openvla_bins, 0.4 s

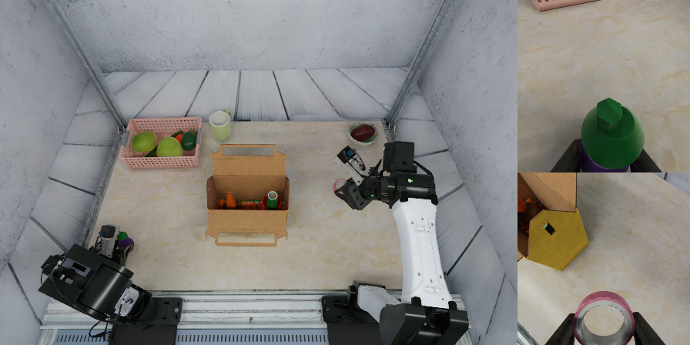R 231 42 798, -40 3 92, 76 -55 35, 47. L -431 230 941, 21 -33 92, 96 24 -14, 41. Camera 950, -2 -55 -83

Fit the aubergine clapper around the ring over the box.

128 128 128 128 128 128 9 135 120 130 71 119 145 0
